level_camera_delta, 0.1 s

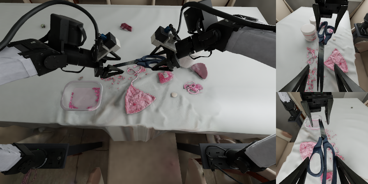R 58 367 277, -83 55 -3, -3 0 100, 62. L -80 371 265, 81 56 17, 21 -1 -98, 60. Camera 554, -1 93 37, 100 1 0

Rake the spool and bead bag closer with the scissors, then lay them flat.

R500500500500500500459 L507504502500500500494
